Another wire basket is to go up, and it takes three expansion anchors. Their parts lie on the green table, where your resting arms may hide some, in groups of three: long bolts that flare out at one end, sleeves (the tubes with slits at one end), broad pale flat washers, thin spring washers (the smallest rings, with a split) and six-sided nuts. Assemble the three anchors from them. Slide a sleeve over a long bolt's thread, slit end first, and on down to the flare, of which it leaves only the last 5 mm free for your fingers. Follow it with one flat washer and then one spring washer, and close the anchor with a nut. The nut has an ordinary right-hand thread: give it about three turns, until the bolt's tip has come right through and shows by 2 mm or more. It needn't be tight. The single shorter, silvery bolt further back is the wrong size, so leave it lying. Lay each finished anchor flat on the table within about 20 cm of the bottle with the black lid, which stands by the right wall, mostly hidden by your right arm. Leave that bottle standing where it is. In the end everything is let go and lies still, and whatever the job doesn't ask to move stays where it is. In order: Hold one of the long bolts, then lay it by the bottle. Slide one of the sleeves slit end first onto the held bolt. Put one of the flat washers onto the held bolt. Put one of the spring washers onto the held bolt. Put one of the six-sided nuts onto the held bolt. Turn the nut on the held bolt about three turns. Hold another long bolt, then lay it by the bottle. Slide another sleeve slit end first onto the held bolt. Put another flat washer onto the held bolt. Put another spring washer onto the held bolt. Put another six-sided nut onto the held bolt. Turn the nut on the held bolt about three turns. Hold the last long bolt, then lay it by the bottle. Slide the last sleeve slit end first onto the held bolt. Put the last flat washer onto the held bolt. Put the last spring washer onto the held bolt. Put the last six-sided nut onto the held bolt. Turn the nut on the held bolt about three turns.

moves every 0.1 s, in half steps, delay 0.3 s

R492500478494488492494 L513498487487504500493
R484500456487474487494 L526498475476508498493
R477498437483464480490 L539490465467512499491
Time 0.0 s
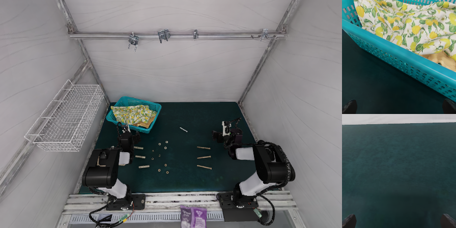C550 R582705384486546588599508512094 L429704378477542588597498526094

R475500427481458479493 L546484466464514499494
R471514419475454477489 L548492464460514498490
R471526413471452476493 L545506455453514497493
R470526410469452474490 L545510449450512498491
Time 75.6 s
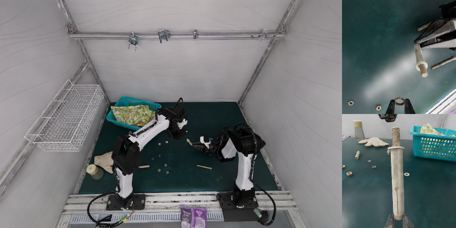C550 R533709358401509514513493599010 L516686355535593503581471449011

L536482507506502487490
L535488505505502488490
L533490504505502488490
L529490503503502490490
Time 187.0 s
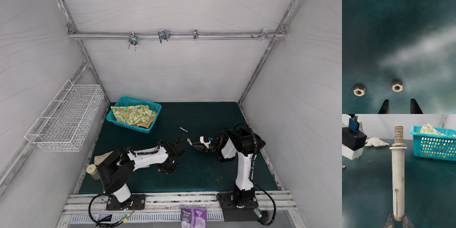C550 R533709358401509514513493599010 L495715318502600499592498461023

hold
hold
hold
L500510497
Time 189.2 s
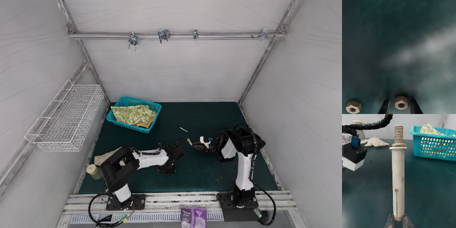C550 R533709358401509514513493599010 L494722318500600499592500460023

L502502501500502500476
L500502500500500500489
L500502500500500500489
L500502500500500500489
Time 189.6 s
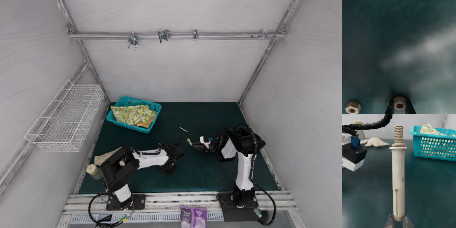C550 R533709358401509514513493599010 L494722318500600499591499460012

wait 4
L510458513498494496490
L522416526499488492490
L539380548498478483490
L548364561496470476490
L544364560492464475490
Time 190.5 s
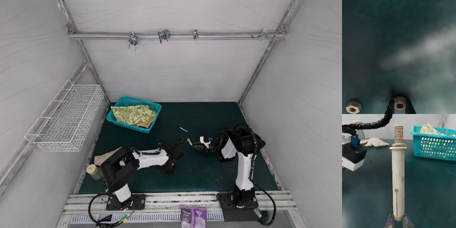C550 R533709358401509514513493599010 L495719319500600499591500460012

L542368553488464474490
L544378550484464476490
L545388553481464476490
L543416554482466478490
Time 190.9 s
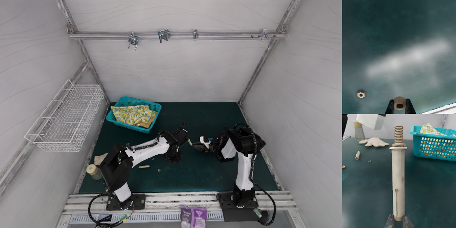C550 R533709358401509514513493599010 L505698332515599504595487472012

L542438553484468479490
L540456552485470480490
L530466535489478485490
L530472535491480482490
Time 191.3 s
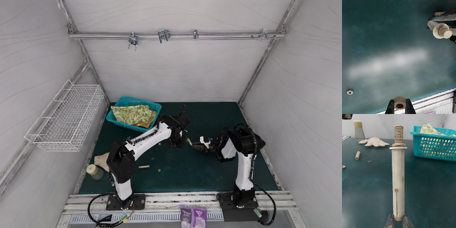C550 R533709358401509514513493599010 L513685344525597503596476488012

L529476534493482484490
L531476541494482482490
L529478540496484483490
L524478533497486485490
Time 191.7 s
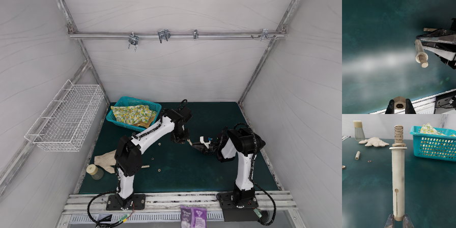C550 R533709358401509514513493599010 L519683350529596501596471499012

L524476528499488486490
L519474521499490486490
L516480516500492487490
L514484511499494489490
